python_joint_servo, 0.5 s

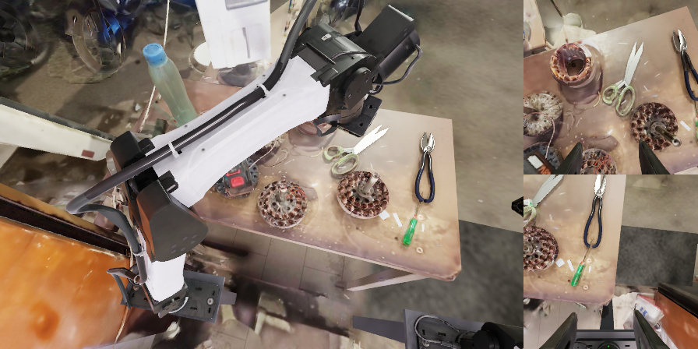R joints 0 60 71 -77 0 0, 218 -307 238, 41 0 -91, 1 -100 0, 49. L joints -45 115 119 -66 -11 -18, 368 -11 231, 48 -19 -86, -40 -92 -1, 49. Camera 20 70 647, 43 13 -89, 16 -98 -6
right.servo_j([0.003, 1.053, 1.247, -1.342, 0.004, -0.002])
right.gripper.move(0.049)
left.servo_j([-0.785, 2.010, 2.085, -1.147, -0.189, -0.320])
left.gripper.move(0.049)

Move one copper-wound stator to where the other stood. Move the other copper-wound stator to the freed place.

right.gripper.move(0.050)
left.servo_j([-0.685, 2.042, 2.073, -1.164, -0.105, -0.216])
left.gripper.move(0.050)
